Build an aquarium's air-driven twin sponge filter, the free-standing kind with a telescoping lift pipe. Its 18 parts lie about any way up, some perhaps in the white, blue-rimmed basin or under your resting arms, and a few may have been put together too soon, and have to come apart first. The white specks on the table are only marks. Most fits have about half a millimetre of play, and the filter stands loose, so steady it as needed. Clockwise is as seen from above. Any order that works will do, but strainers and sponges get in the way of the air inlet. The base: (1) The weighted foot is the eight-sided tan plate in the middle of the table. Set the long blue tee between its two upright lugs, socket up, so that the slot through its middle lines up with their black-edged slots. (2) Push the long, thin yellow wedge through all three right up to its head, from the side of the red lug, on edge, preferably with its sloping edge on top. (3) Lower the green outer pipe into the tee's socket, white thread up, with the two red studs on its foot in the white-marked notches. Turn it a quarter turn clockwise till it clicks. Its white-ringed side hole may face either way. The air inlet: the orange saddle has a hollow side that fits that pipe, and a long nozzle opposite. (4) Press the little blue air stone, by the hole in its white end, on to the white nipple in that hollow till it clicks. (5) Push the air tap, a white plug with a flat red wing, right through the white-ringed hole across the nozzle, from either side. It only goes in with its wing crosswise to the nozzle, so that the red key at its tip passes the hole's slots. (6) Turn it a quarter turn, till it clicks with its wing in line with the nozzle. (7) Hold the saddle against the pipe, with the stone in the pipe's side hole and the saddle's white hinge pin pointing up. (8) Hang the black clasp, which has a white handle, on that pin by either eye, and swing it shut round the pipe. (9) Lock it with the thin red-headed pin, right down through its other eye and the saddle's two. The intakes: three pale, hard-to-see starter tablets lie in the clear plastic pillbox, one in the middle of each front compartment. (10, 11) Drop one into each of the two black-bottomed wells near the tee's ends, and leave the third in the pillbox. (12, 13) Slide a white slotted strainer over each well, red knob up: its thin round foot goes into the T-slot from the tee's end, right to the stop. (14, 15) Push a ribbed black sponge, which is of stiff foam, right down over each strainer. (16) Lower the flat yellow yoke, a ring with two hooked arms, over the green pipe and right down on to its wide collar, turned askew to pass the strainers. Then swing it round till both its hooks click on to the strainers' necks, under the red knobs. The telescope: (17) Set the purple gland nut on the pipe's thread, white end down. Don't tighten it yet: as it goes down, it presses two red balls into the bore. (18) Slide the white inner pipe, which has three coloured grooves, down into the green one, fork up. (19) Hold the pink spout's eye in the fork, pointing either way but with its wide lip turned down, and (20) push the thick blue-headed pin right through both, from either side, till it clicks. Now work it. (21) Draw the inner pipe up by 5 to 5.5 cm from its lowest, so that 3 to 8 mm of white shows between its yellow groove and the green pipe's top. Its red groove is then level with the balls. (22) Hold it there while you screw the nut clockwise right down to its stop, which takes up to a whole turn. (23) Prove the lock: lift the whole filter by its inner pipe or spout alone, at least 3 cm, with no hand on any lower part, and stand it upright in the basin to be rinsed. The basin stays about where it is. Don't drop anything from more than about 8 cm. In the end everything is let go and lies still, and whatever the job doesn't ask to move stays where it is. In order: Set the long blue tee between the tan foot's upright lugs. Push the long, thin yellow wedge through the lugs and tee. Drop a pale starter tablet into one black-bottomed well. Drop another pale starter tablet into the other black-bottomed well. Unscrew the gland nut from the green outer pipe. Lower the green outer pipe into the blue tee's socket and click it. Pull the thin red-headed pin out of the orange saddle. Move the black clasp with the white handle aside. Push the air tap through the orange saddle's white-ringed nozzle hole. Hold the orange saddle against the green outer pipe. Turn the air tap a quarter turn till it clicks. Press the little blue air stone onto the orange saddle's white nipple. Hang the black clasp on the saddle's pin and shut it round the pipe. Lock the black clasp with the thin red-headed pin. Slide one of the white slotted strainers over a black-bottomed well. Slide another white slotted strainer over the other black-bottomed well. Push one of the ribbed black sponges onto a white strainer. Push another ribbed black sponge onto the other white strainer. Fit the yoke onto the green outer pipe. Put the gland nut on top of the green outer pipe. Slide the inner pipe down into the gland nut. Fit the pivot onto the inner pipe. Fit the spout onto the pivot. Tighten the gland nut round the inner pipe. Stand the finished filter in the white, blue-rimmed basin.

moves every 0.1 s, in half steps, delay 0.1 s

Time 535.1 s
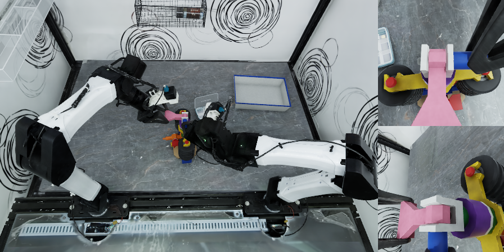C558 R500661354446544571564577501015 L486661362569573501500501400041

R506496511504506501490 L502500486
R505496507501504501490 L501500490497502500490
R500498503501502501490 L498500496499500501490
R500498500 L497500497
R499500499 L497500500
R499500499501500501490 L496498504501498501490
L497498503
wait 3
R499500499501500501517
R500500500501500501517
R501500501501500501514
R506508500
R507512498
R505512497
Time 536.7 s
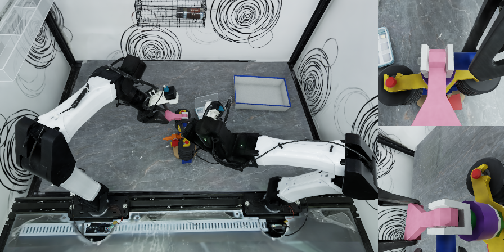C558 R499660354444542572562578502030 L486661361569573501500501400041

R519506488498502493500
R534502477497504489500
R542484459497502495500
R541466445497500500500
R533466454503490505500 L499496504501502501490
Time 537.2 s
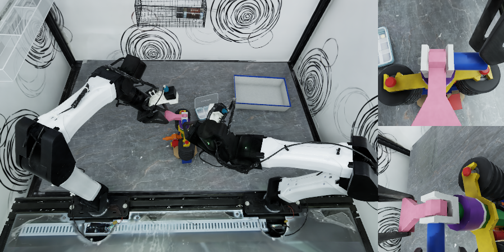C558 R503658349445543572564577503030 L486661361568573501500501400041

R528478469506480505500 L502492504500504500490
R525494484514468502505 L503484505500508500490
R515500489521456500505 L506478508500512497490
R510496492528450501507 L509474508500516494490
R502488489533444502500 L507472507501516493490
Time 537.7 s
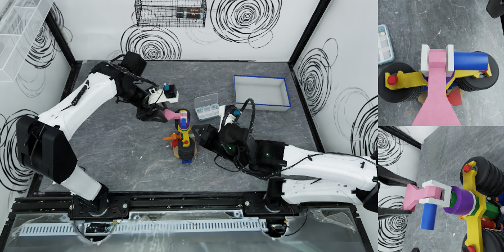C558 R511657348435537567562577518037 L485659362566575499497501400041

R498482485536440502506 L507470507500516492490
R496480483538436502500 L510470507498516490490
R495480482540436503505 L510466507499516489490
R495480479543434503500 L512466505498518487490
R493480478544432505505 L512464505498518487490
